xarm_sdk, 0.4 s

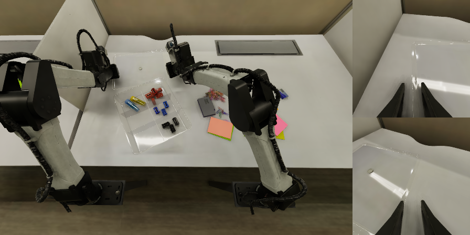R 584 40 40, 71 41 -57, 50 -87 0, 34. L 581 362 16, 79 12 -60, 16 -99 1, 32. Camera 57 5 554, 41 1 -91, 1 -100 -1
right.set_servo_cartesian([583.9, 40.3, 40.3, 179.8, -55.0, 30.0])
right.set_gripper_position(304)
left.set_servo_cartesian([581.0, 361.6, 16.3, 179.4, -53.3, 9.6])
left.set_gripper_position(292)

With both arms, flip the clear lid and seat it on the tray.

right.set_servo_cartesian([583.9, 40.3, 40.1, 179.9, -55.0, 30.1])
right.set_gripper_position(297)
left.set_servo_cartesian([578.1, 361.6, 10.0, 179.7, -52.1, 9.4])
left.set_gripper_position(287)
